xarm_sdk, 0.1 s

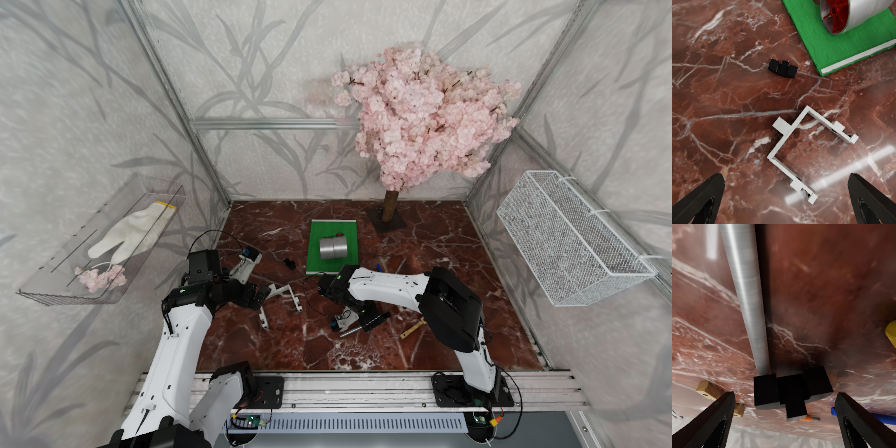R 206 -54 37, 8 -40 -91, 91 40 -9, 72. L 251 302 153, 52 -25 -82, -43 -90 0, 96. Camera -54 58 797, 64 0 -77, -1 -100 0
right.set_servo_cartesian([205.6, -53.8, 36.6, -174.1, 23.2, 115.7])
right.set_gripper_position(643)
left.set_servo_cartesian([250.5, 301.6, 152.6, 180.0, -35.1, -25.3])
left.set_gripper_position(850)

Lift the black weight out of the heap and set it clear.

right.set_servo_cartesian([207.8, -51.7, 22.1, -175.3, 22.0, 114.7])
right.set_gripper_position(650)
left.set_servo_cartesian([250.6, 301.5, 152.6, 180.0, -35.2, -25.3])
